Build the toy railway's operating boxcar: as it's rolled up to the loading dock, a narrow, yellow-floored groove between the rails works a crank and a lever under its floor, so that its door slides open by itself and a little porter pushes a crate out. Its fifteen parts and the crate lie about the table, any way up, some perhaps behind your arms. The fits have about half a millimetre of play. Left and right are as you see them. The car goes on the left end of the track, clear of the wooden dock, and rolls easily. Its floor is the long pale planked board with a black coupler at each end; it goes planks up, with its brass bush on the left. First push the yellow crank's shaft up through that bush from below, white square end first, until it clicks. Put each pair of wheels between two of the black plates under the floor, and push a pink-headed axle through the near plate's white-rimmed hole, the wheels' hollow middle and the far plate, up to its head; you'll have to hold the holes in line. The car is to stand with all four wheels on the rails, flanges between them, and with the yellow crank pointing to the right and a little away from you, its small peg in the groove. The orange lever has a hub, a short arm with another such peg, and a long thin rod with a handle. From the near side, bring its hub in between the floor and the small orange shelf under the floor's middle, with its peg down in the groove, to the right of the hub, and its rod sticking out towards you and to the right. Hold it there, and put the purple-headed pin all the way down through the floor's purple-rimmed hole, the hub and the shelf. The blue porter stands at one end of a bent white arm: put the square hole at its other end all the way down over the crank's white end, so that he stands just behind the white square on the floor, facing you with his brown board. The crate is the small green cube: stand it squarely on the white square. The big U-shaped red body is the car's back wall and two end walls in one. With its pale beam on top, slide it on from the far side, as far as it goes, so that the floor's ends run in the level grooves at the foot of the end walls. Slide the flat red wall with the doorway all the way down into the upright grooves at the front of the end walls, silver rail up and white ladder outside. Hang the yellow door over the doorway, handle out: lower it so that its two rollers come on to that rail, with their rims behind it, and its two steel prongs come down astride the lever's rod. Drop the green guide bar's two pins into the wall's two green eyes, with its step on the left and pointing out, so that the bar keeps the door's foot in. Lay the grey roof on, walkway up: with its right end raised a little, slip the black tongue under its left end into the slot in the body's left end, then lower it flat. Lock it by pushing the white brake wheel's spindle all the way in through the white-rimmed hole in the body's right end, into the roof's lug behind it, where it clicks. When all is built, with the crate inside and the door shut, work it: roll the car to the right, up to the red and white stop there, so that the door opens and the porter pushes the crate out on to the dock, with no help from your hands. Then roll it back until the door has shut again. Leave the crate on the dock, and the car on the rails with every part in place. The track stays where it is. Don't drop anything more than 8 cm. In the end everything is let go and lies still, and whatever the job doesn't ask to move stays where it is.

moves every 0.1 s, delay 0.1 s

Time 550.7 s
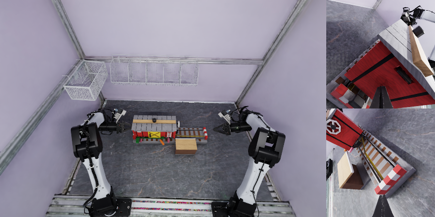C550 R582688364414550514547564561000 L459682367595526516530433432000

hold
hold
L503500502502500501500
L505500504504499502500
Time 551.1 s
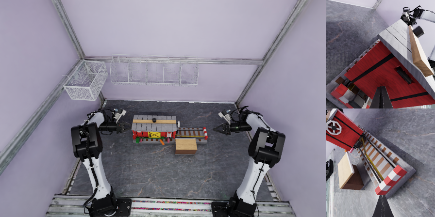C550 R582688364414549514546564561000 L459682367595526516530433432000

L508499506506499502500
L510497509507499502500
L515496510507499502500
L521496508504500501500
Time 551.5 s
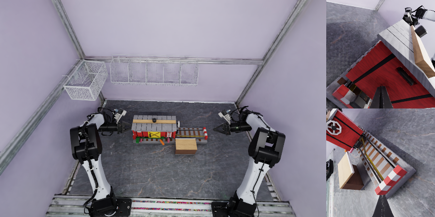C550 R582688364414549514546564561000 L459683367594527519533436431000

L525496507504500500500
L526495508503501499500
L526495508503500499500
L525494509503500499500
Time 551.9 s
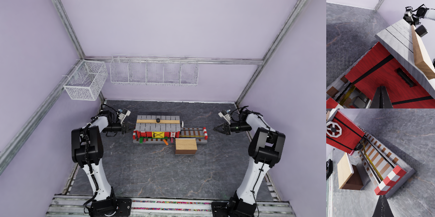C550 R582688365414549514547563562000 L467683367594528519533436431000

L525494507503500499500
L525494508
L524494508503500499500
L523494508
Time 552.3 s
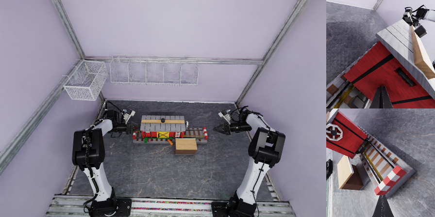C550 R582688365414549514547563562000 L473683366594527519532435432000

L522494508503500500500
L523494508504500500500
L523494507504500500500
L523494507504500500500
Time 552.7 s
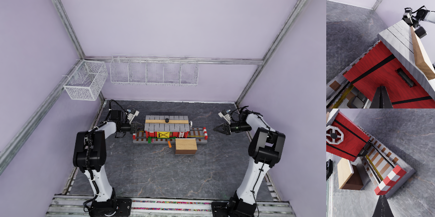C550 R582688365414549514547564561000 L479683366594527519532433433000

L523493507504500500500
L523493507504500500500
L523493507505500500500
L522493507505500500500
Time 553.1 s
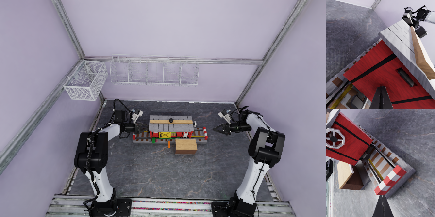C550 R582688364414549514547564561000 L485683366595527518532432434000

L523493507505500500500
L523493507505500500500
L523493506505500500500
L523493506505500500500
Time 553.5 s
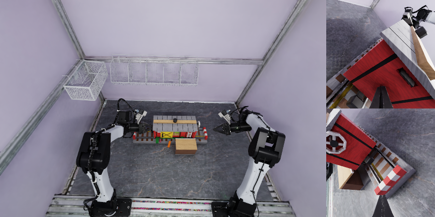C550 R582688364414549514547564561000 L491683366595527518532431435000

L523493506505499500500
L524493506506499500500
L524493506506500500500
L524492506506500500500
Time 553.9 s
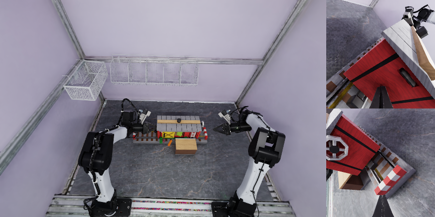C550 R582688364414549514547564561000 L497683366594528518532431435000

L524492506506500499500
L525493506506500499500
L525493506506500499500
L524495506505500499500
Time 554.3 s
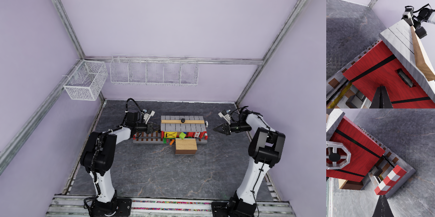C550 R582688364414549514547564561000 L503682366594528518533431435000

L524497507504500499500
L524498507504500499500
L523498507504500499500
L521498508505500499500
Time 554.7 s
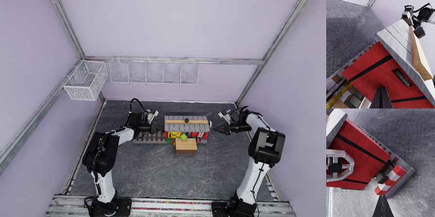C550 R582688364414549514547564561000 L509682365594528518533431436000

L518498508505500499500
L517498509505500499500
L516498509505500499500
L517498509505500498500
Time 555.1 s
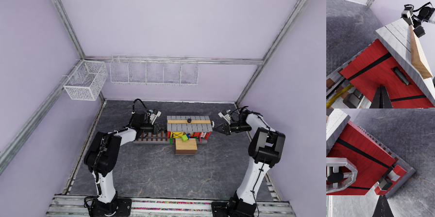C550 R582688364414549514547564561000 L512682364594529517533431436000

L514498509505500498500
L511498509505500499500
L509498509505500499500
L508497509505500499500
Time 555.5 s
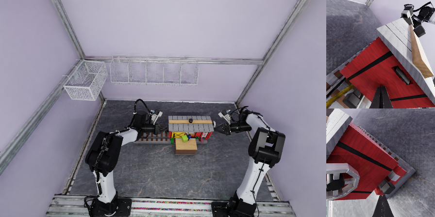C550 R582688364414549514547564561000 L513682364594528517533430436000

L508497509505500499500
L508497509505500499500
L507497508505500499500
L505497506504500499500
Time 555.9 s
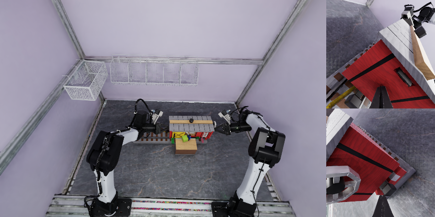C550 R582688364414549514547564561000 L515682365594528518532431435000

L502497504503500499500
L502497503
L502497503
L502497502
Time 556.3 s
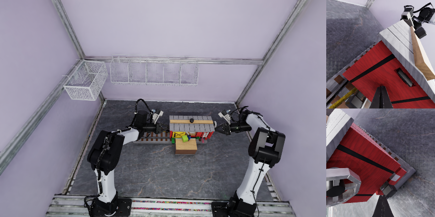C550 R582688364414549514547564561000 L515682366594527518532432435000

L494499500501500500500
L486501498499501500500
L476504496497501500500
L468506492494502501500
L459505487491498506515
L456503480489494511515
R493500502502500499500 L470483469496489520536
